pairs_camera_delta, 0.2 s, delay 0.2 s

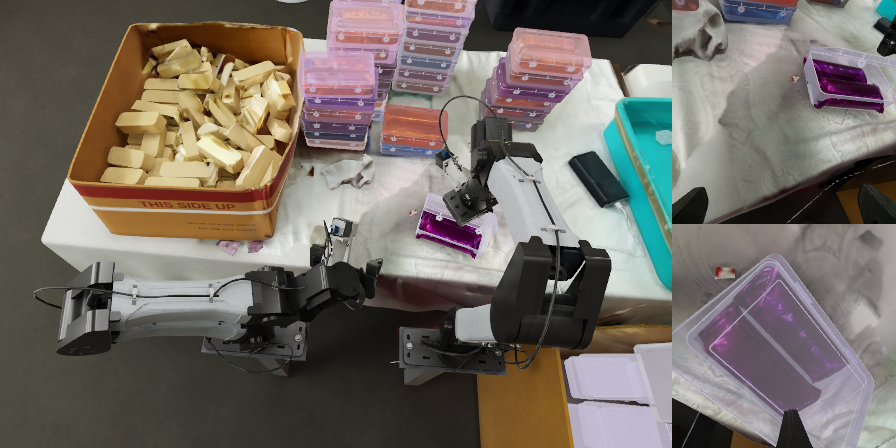R 266 -26 842, 5 30 95, 87 -47 10, 0. L 44 65 797, 53 -36 77, 85 26 -46, 92. Camera 839, 1 -46 -89

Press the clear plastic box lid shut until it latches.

R: position x=-8 y=+48 z=+33 rotation rx=-3.3 ry=-2.7 rz=-8.8 | L: position x=+0 y=+0 z=+0 rotation rx=+0.0 ry=-0.1 rz=+0.1 grip=+1
